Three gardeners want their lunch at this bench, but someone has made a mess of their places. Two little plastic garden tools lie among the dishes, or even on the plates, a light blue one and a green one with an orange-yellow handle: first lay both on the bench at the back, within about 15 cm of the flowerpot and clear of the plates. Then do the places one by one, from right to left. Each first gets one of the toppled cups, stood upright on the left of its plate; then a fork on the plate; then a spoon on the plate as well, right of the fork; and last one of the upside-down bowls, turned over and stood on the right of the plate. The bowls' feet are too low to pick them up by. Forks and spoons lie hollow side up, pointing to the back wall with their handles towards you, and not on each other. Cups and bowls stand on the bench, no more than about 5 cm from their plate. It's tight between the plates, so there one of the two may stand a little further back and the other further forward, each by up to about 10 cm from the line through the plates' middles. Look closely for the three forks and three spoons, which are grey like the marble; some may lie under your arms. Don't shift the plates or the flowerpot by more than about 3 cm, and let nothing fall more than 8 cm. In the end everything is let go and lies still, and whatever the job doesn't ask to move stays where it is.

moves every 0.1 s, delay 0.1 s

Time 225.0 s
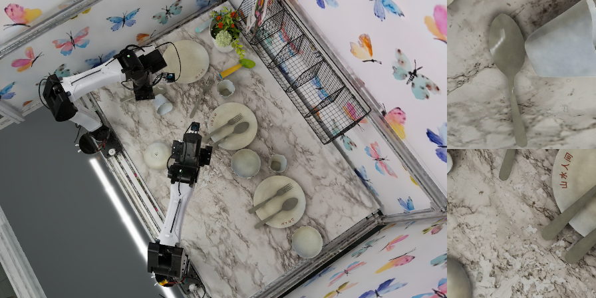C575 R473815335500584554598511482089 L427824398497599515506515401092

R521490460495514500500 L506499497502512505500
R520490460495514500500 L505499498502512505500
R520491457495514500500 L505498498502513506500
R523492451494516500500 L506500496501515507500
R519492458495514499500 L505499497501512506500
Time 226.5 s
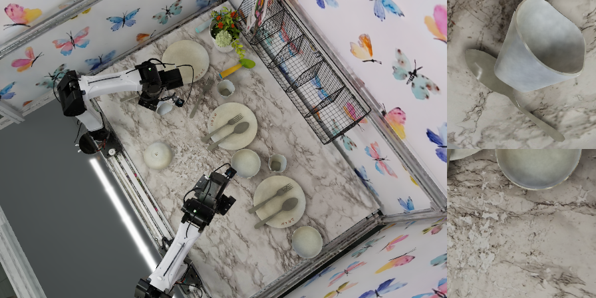C575 R495809296520591537577509437089 L433828392486596522456514411092

R513501447492515502500 L505501495501515508500
R508499456494512501500 L505500496501512507500
R507500457493512501500 L503500496501513507500
R508503455493513502500 L504499496501514508500
R512504449492515503500 L505500494501516509500
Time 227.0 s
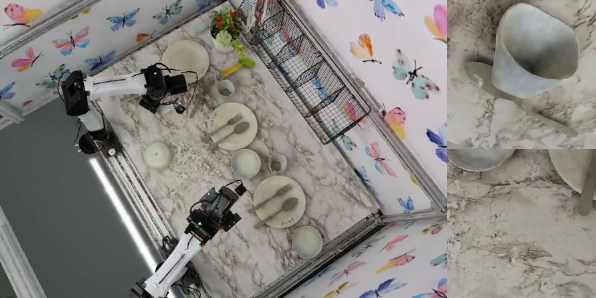C575 R501809283523593529565508425089 L435829390483595525443511419092

R508503458493511502500 L503500496501512507500
R507504460493510502500 L502500496501512507500
R508506459493510502500 L502499496501513508500
R512507454493512503500 L504501494501515509500
R508505462494509502500 L503500495501512508500
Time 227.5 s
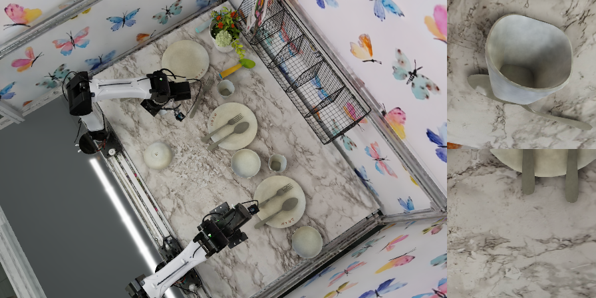C575 R508812268524595519549505413089 L437831388480594529429507430092

R505505469495506502500 L502499497501511507500
R504507474495505502500 L501498498501509506500
R504508476495505503500 L501498497501509506500
R504507479496504503500 L501498497501508506500
R502506482496503502500 L500498497501507506500
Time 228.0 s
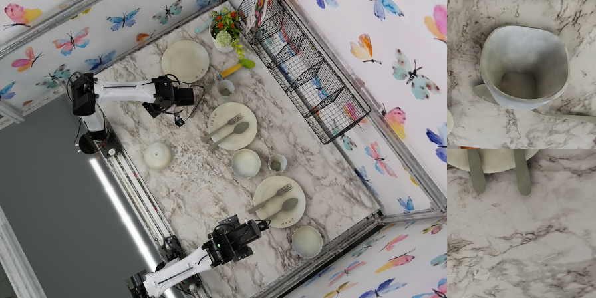C575 R513814259523596514539503408089 L439832386479592532421503438092

R501504485497502502500 L500498498501506505500
R500503487497501501500 L499498499501505505500
R501503488497501501500 L499497499500505504500
R501503488497502501500 L499497499500504504500
R501503488498502501500 L499497498500504504500
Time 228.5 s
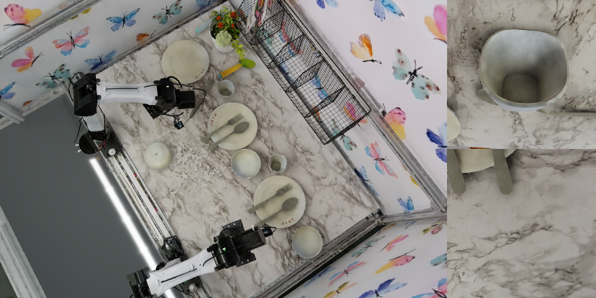C575 R515815255523597511536502407089 L439832386478592534418501442092

R500503490 L499498498501504504500
R498502492 L499498498501503504500
R496501495 L498498499501502504500
R496501495 L498497500500501503500
R496501495 L498497500500501503500
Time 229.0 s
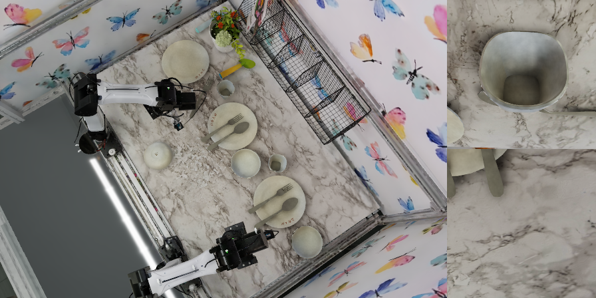C575 R516816254523597511535502406089 L440832385478591534417501444092

R496501495 L498497500
R496501495 L498498500
R496500496 L497499500
R496499497 L498499500
R497499498
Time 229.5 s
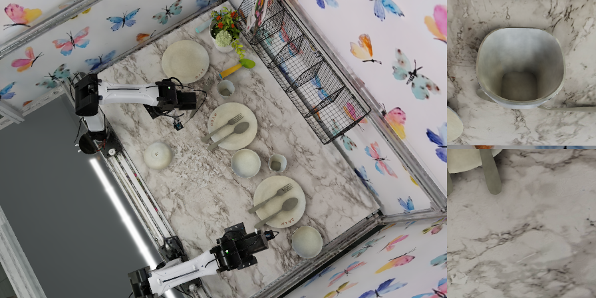C575 R516816253522597510535502407089 L439832385476591535417499445092

R498498498
R498499499
hold
hold
hold
